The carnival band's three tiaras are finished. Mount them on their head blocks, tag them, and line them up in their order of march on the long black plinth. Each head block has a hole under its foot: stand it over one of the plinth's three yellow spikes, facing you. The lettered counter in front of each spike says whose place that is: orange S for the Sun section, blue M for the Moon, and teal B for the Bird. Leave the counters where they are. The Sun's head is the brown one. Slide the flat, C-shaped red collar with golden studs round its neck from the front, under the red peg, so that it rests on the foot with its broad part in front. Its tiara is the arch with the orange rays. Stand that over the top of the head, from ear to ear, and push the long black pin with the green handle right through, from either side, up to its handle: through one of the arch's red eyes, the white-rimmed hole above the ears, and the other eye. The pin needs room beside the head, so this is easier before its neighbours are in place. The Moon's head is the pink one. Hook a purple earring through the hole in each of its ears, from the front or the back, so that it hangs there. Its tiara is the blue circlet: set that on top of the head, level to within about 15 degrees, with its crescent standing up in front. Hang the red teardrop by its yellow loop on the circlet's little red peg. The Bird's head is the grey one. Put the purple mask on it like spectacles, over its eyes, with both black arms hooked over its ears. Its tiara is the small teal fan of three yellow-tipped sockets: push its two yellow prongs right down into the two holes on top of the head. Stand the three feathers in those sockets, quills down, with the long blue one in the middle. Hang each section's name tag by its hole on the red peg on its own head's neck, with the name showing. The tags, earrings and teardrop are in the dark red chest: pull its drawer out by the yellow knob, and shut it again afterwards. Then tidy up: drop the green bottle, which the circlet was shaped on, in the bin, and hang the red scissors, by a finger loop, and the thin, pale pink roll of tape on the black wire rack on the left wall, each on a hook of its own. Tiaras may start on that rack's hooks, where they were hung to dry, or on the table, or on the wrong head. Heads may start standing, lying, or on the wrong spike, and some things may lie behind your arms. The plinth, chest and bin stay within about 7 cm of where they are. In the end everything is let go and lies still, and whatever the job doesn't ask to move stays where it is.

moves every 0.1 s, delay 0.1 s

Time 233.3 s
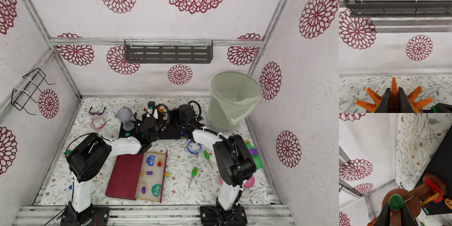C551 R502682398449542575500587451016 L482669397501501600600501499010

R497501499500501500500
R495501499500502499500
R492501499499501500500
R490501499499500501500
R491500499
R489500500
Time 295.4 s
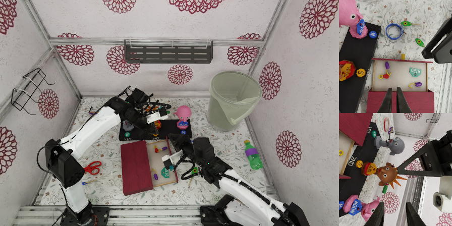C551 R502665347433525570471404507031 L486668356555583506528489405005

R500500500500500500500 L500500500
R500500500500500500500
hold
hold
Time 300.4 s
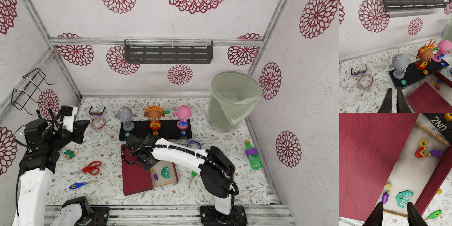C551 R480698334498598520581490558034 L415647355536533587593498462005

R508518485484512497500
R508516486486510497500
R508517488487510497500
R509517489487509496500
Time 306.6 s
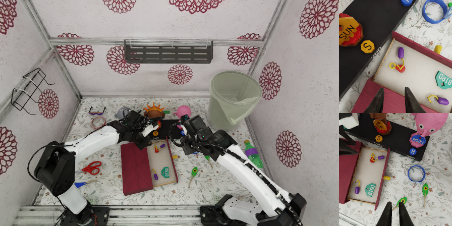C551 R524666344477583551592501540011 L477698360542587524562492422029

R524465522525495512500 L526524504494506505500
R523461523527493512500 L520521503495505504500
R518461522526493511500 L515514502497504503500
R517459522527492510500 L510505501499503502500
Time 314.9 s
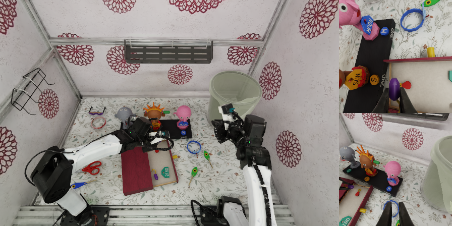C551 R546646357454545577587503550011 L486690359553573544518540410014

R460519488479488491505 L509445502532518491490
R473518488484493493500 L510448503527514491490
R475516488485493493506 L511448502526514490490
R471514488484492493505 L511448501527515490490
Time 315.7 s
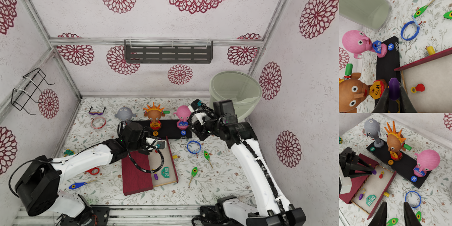C551 R522650354446570547572510568029 L487684356566556549498567426014

R471513488485491494500 L507450499525513490490
R470515487484491493500 L507450498527515490490
R474513489486492494500 L506451499524513490490
R473516490486492494500 L506451498524513490490
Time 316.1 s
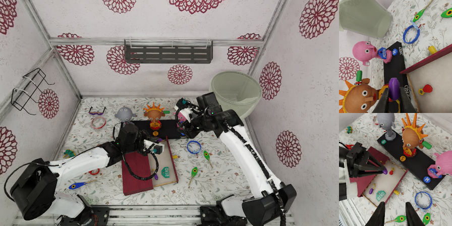C551 R510652352445577531564515575030 L487682355573549549491577436014

R478518491486493494500 L507451498524513490490
R477517492487492494500 L505452497524512490490
R482515491490494496500 L505454498521510490490
R487514491491495497500 L505454498521511490490
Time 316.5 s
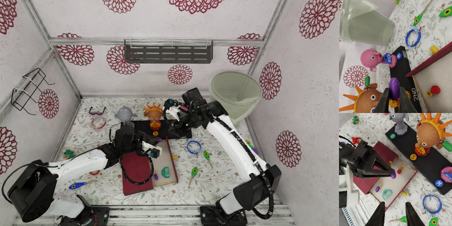C551 R502656352447582520559519578030 L487680354578542547487584447014

R489512492493496497500 L505455498521511490490
R488511494493496498500 L504456497521510491490
R489512494494496498500 L504458496520509491490
R492511494494497498500 L504458497518508491490
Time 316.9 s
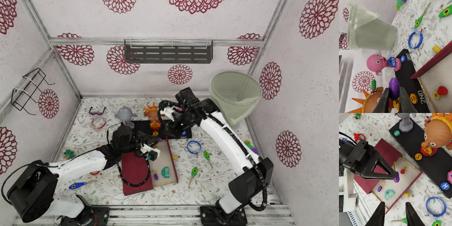C551 R499658352448584515557521579030 L487679353582536544485588456014

R495508493495498499500 L502458497521510491490
R497505493496498499500 L501459496524513491490
R499505493496498499500 L501464497523512492490
R499505493496498499500 L502467497520510493490
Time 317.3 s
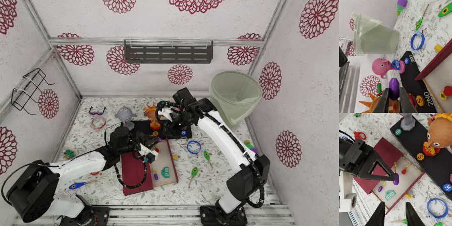C551 R498659352448584514557521580030 L486677353586530542483593467014

R499505493496499499500 L503468498516508493490
R499506493496499499500 L503470499513505493490
R499505493496499500500 L503472500510504494490
R499504495497499500500 L503473500509503494490
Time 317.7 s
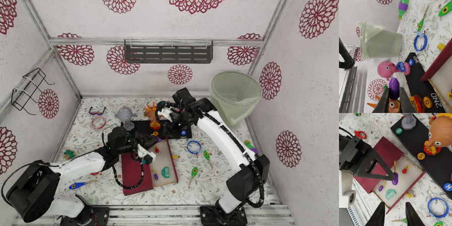C551 R497659352449585513556522580030 L487676352588526540483595474014

R500504496 L503474501508503494490
R500503498 L503474501508503494490
R500503498 L503476501507502495490
R500503499 L502480501506501496490
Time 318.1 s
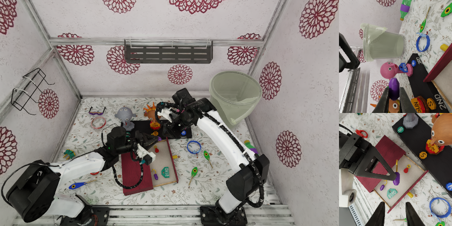C551 R497659351448585511556523580030 L487674352589523539485596477014

R500502499 L502483501505501497490
L501485501504500498490
L500489501
L500495501
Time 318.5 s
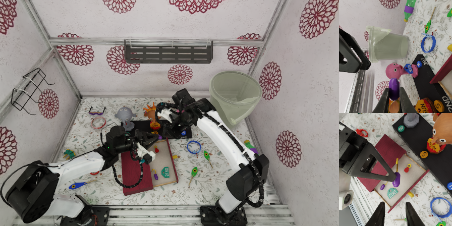C551 R497660351448585511556524580030 L487670352590519539488597481014

hold
L500503501
L500503501
L500503501
L500503501
L500503501
L500503501
L500503501
L500503501
L500503500
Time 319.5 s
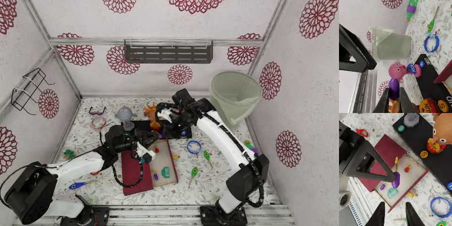C551 R497660351448585511556524580030 L487669352590518539488598482014

L500503500
L500503500
L500502500
hold
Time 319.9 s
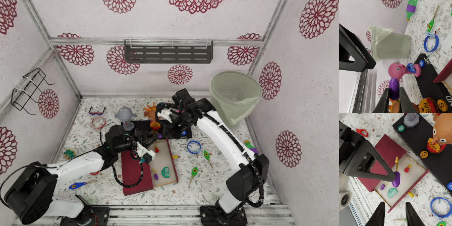C551 R497660351448585511556524580030 L487669353590519540488598482014

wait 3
R495508504501503497500
R491514507502505495500
R490516509503507494500
R491516512504506495500
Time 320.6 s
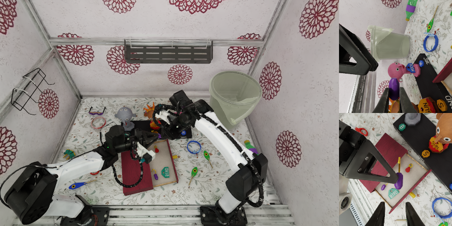C551 R495663349451587510557523579030 L487669353590519540488597481014

R494513512504505497500
R495510511504504498500
R496508510503503498500
R496507509503502499500
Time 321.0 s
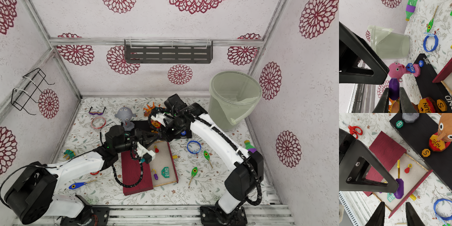C551 R493667350453588512560521578030 L487669353590519540488597481014

R497508508502502499500
R498509507
R497508507
R498505507
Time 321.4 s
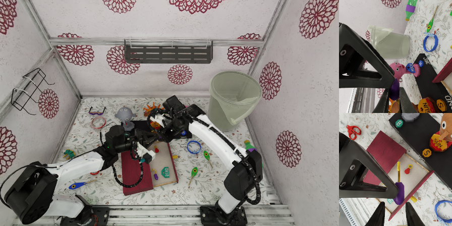C551 R492669350454588512560521577030 L487669353590519540488597481014

R499503507
R500501507
R500501507
R501501506
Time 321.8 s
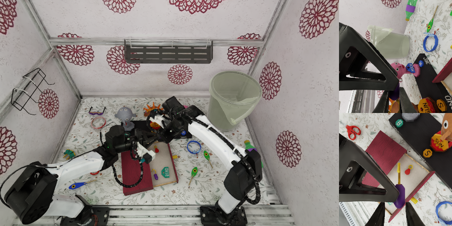C551 R491670351453588512560521577030 L487669353590519540488597481014

R501501506
R500501505
R500501504
R500501502
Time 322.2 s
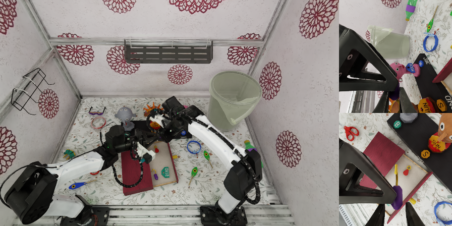C551 R491670352454588514561519577030 L487669353590519540488597481014

hold
hold
hold
hold
R500499500499499499478
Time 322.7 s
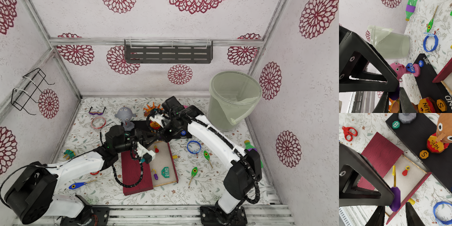C551 R491670352455588515561519577030 L487669353590519540488597481014

R500499500499499499478
R500499500500499500489
R501498500500500500494
R501499500500500500494
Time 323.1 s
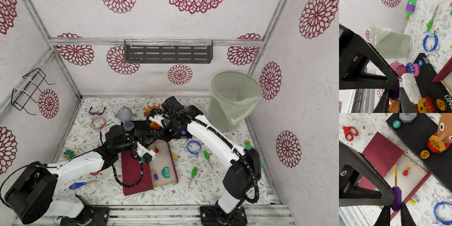C551 R491670352455588514561519577015 L487669353590519540488597481014

R501498500500500500494
R501498500
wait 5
L500501499500501500517
L499501499500500500517
L500501499500500500513
hold
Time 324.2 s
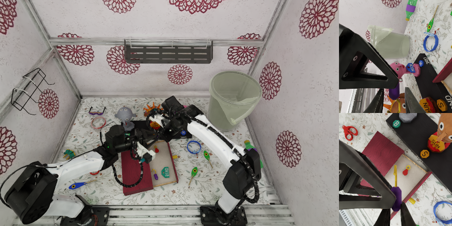C551 R491670352455588514561519577015 L487669353590519540488597481029

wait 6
L492500496499501500500
L485500491
R499499502 L475497486496500499500
R498499504502500501490 L468493484494499497500
R508501503507505502490 L463491486489496494500
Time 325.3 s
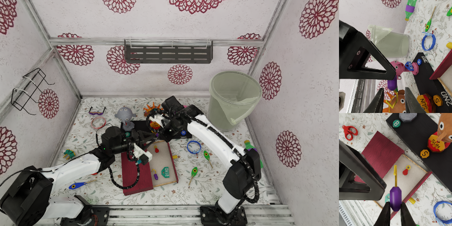C551 R491670352455588514561519577015 L481668350589518541489598481029

R518504502511510504490 L460493487484493491500
R520504501511510503490 L471499490484494492500
R527498506515514505490 L473500492482493491500
R532498514518516506490 L472500495481492490500
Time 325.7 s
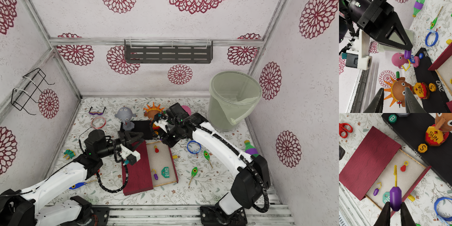C551 R496673350454586522565515575015 L470664348587513547500596472029

R529503512515515504490 L476502496483493492500
R531502517515515505490 L478500496483492491500
R531502522518516506490 L479501498482492490500
R530504520515515505490 L480504499483493492500
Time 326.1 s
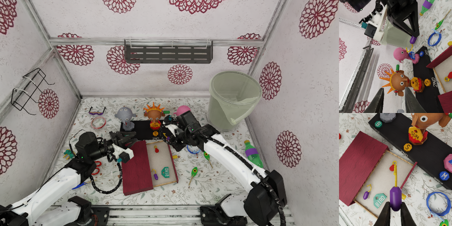C551 R507677351455581538574509567015 L462661348584511554512592462029

R532502522516515505490 L479503500483492491500
R531499528518515506490 L480502500482492490500
R531501526517514505490 L482503500483492491500
R532501528518514505490 L482502501483492491500
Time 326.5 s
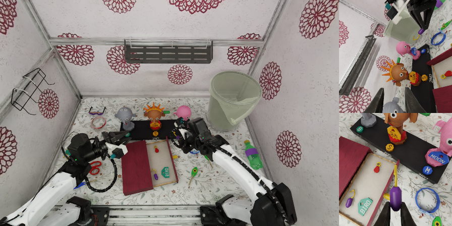C551 R518682355459575552582505557015 L455659348579510560525585454029

R532499531520514505490 L481503502483491490500
R531498531519514505490 L481503503484491491500
R531497533520514505490 L481501503484491490500
R531494537521514505490 L481500504483491490500
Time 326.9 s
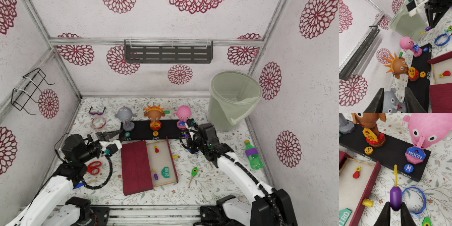C551 R528687361464567565589503546015 L449659349574510566536577447029

R530494536521514505490 L482499504484491490500
R529495539521514504490 L482495504485491489500
R528496541521515504490 L482491504486490489500
R527495539520515504490 L482489505487490490500
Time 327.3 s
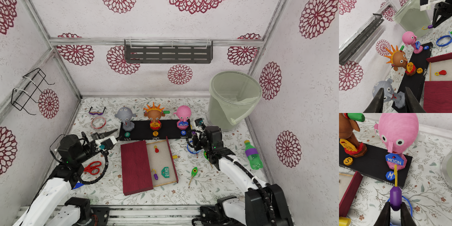C551 R537691370471557577594500535015 L443660350569513571548565441029

R526493542521516505490 L481489505487490489500
R524492544522517506490 L479491506486489489500
R522490542521517506490 L480493505487490490500
R515491542520517506490 L481491504486490490500
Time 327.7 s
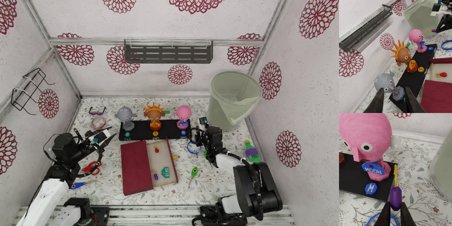C551 R543697381480548585597499523015 L438657352563515576560553440029

R509489544521518506490 L480491504486489489500
R505487542520516505490 L482491503487490490500
R497484539518513505490 L479491503486488489500
R493481536517511505490 L476491504484487488500
